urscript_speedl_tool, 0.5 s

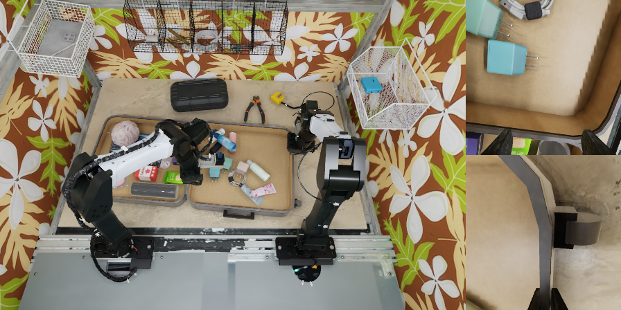R 252 906 504, -15 99 7, 98 15 -8, 9. L -106 849 376, 21 98 -6, 13 -9 -99, 61. Camera 958, 2 88 47, 100 -2 0

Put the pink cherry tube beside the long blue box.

speedl(in_tool([0.000, 0.000, 0.000, 0.00, 0.00, 0.00]), a=5) # right
rq_move(242) # right
speedl(in_tool([0.118, 0.045, 0.040, -0.05, 0.05, -0.17]), a=5) # left
rq_move(83) # left
